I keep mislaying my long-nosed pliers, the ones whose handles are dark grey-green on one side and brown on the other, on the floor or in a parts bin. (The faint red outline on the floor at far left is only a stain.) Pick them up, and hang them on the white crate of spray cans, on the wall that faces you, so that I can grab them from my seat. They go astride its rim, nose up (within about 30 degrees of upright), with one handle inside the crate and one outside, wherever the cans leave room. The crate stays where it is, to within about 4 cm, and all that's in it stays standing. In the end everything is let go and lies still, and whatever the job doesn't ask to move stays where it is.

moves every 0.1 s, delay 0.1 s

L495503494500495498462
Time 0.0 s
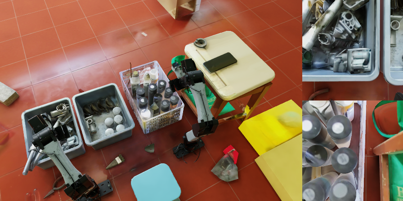C557 R537756438476586546589500545095 L379760358479589542589500545095

L490507488499490497462
L484511480499483495480
L482512475499479494500
L482512472500476493500
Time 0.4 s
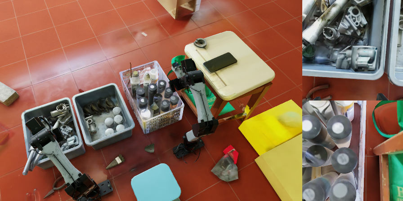C557 R537756438476586546589500545095 L376763354479590538584498554057

L484510471501475494500
L486510469501475494500
L487510469501475494500
L488510469501475494500
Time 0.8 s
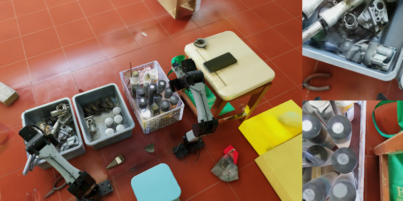C557 R537756438476586546589500545095 L370768345477592531568492573057

L490511469501475494500
L492511469501475494500
L494510468501474494500
L495510468501474494500
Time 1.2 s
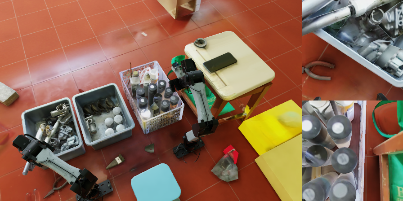C557 R537756438476586546589500545095 L366772336477594524546488588057

L497510468501474494500
L499511469501475494500
L501511469501475494500
L503511469501475494500
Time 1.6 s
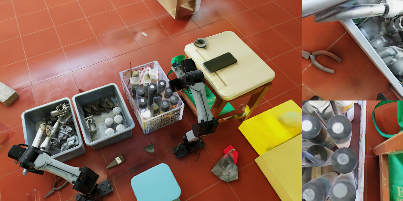C557 R537756438476586546589500545095 L364777326478596519521486597057

L503511469501474494500
L505512470501474494500
L505512471501474494500
L505514472501474494500
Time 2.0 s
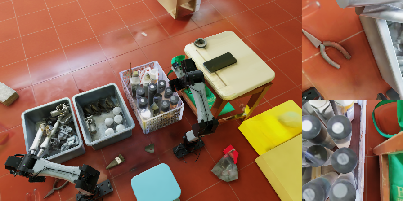C557 R537756438476586546589500545095 L364781316481597514494484599057

L504516473501475493500
L501521476501475491500
L498525478501476490500
L494533482500477487500
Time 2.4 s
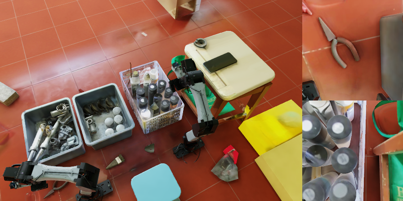C557 R537756438476586546589500545095 L365787308485598511468484593057

L491540485500478485500
L493530490500484489500
L494529491500486490500
L496525492499487491500
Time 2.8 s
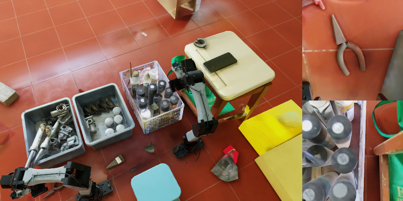C557 R537756438476586546589500545095 L362797305496599510451489586057

L497528492499488490500
L500520494499491492500
L502516494499492493500
L503513494499493494500
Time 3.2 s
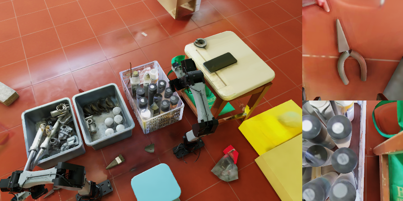C557 R537756438476586546589500545095 L359805303502599510441493581057

L504516494499493492500
L505516494499494492500
L506513495499494493500
L506510495499495494500
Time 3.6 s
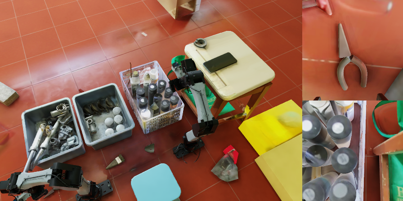C557 R537756438476586546589500545095 L358810303505599511437495578057

L507510496499495493500
L507511496499495493500
L508511496499495493500
L509507496499496494500
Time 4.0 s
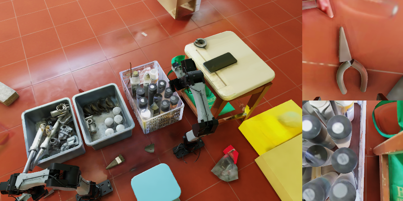C557 R537756438476586546589500545095 L357812302507599511435496576057

L508504496499497495500
L508502496499498495500
L509502496499498495500
L509502496499498495500
L509502496499498495500
L509502497499498495500
L509502497499498495500
L509502497499498495500
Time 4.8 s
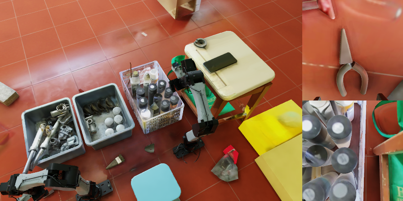C557 R537756438476586546589500545095 L357813302507599511433497575057

L509502497499499495500
L509502498499499495500
L509501498499499495500
L509501498499499495500
L509501498500499496500
L507513498500498496487
L504525498500498496487
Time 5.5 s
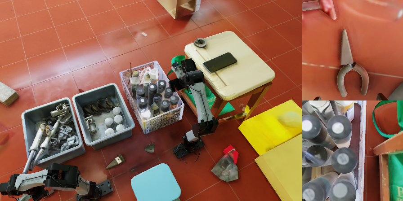C557 R537756438476586546589500545095 L358814302508599510433498574054

L502534499500498497493
L498534499
L496528499500497501500
L495516499
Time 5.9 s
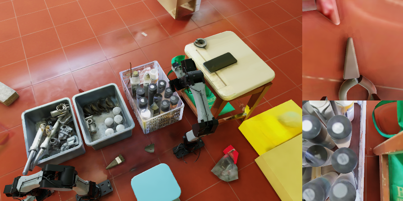C557 R537756438476586546589500545095 L359824302511599511432500574045

L497513500
L499512500
L503514500
L504514501
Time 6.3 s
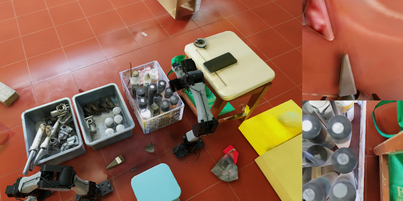C557 R537756438476586546589500545095 L357827302508599510431498573045

L504511501
L503509501
L504509501
L505510502
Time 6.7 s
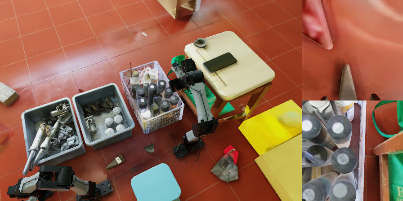C557 R537756438476586546589500545095 L357831302508599510431498572045

L506509502
L506506502
L505503502
L505502502
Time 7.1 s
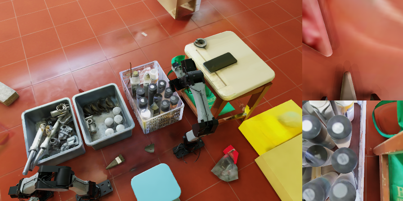C557 R537756438476586546589500545095 L357833302507599510431498572045

L505502502
L506501501
L505501501
L505501501
L505501501
L505501501
L505501501
L505501501
L505501501
L505501501
L507501502
L509501502
L509501502500500498491
L509501501500500498491
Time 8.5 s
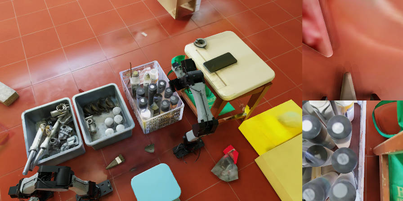C557 R537756438476586546589500545095 L357833302508599510430498572043

L507501502500500499482
L506501503501500499482
L504501503501500500482
L502501503501501501485
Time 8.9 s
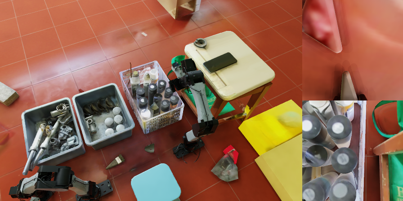C557 R537756438476586546589500545095 L359833301510599509430500571021

L502501503501501501486
L502501503501501501491
L502501503501501501491
L502501503501501501491
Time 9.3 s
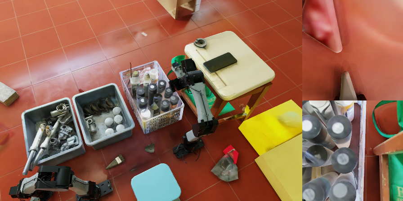C557 R537756438476586546589500545095 L359833301510599509430500571020

L502501503
L502501503
L502501503
L502501503
L502501503
L502501503
L502501503
L502501503
L502501503
L502501503
L502501503
L502501503
L502489502
L501477502
L503457503502502503490
L500438504502503507490
L498422507504506513490
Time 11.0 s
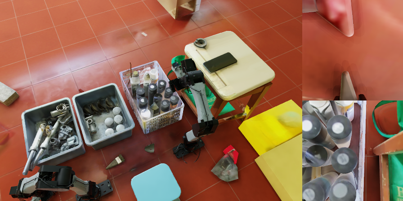C557 R537756438476586546589500545095 L362832301514599510430503571020

L504417511505509516490
L514423517506514516490
L520428521507517517490
L519437525508520518490
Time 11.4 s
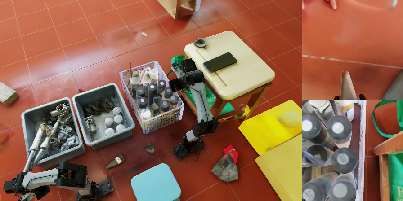C557 R537756438476586546589500545095 L362808304499599512436490576020

L515443527508521519490
L511449530508522520490
L507452532508523521490
L504454534508523521490
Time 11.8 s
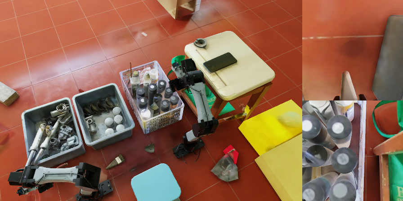C557 R537756438476586546589500545095 L369794312488597519454477586020

L502454535508523521490
L500455537508524521490
L500456538509524521490
L500457540510524521490
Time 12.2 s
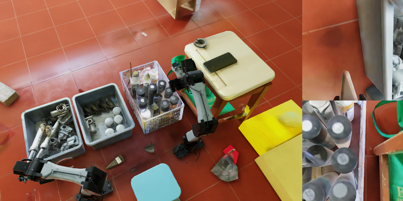C557 R537756438476586546589500545095 L372786320483595527475470592020

L500457541511524521490
L500457542512524520490
L500456544512524521490
L500456546513525521490
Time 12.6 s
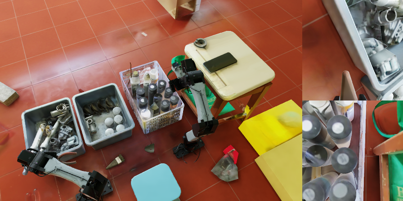C557 R537756438476586546589500545095 L375779333483591537504463593020

L500456548514525521490
L501456549515525520490
L502456550516525519490
L498462538515518516490
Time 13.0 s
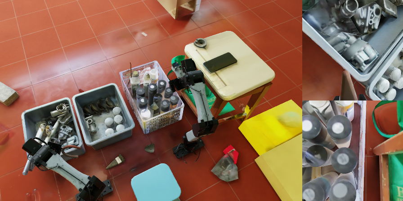C557 R537756438476586546589500545095 L379773345486587547530459586020

L500461538515517516490
L504460541516519516490
L503461538515517516490
L506460540517518516490
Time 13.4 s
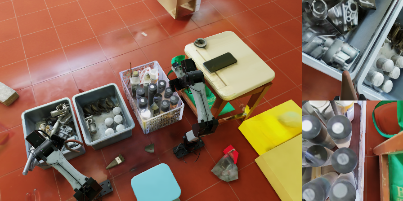C557 R537756438476586546589500545095 L382770353490585552545457578020

L508459542518519515490
L507459539517517514490
L510457541518518514490
L513457543519519514490
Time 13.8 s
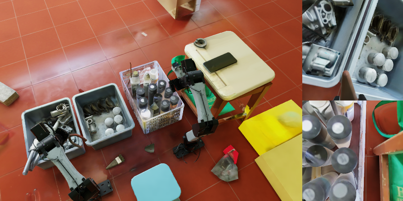C557 R537756438476586546589500545095 L387767363497581558561455566020

L512458539519517513490
L515458541520518513490
L517456542520519513490
L517457539520517512490
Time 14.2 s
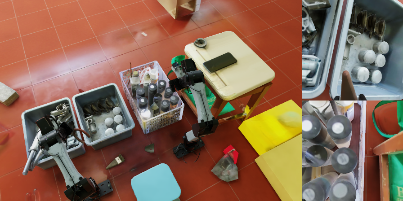C557 R537756438476586546589500545095 L393764372504578562572455553020

L520455540521518512490
L523456540522518511490
L522455539522518511490
L525455539523518510490
